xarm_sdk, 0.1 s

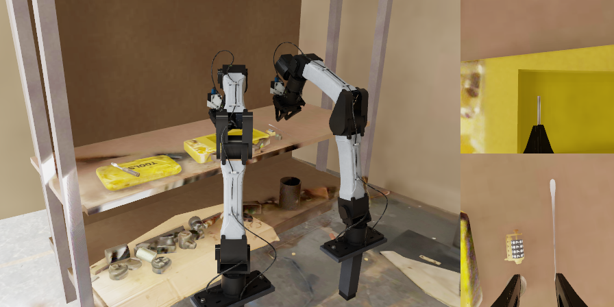R 403 -233 505, 47 -6 -88, -8 -100 2, 35. L 392 34 494, 48 1 -88, 1 -100 0, 2. Camera -717 660 932, 80 -48 -37, -51 -86 0
right.set_servo_cartesian([402.7, -232.6, 504.9, 178.4, -28.2, -4.0])
right.set_gripper_position(322)
left.set_servo_cartesian([392.2, 33.6, 494.2, -179.7, -28.9, 0.2])
left.set_gripper_position(17)

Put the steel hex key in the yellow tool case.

right.set_servo_cartesian([425.6, -255.4, 508.8, 179.4, -29.3, -4.1])
right.set_gripper_position(313)
left.set_servo_cartesian([394.1, 32.0, 492.5, -179.2, -29.0, 0.0])
left.set_gripper_position(0)
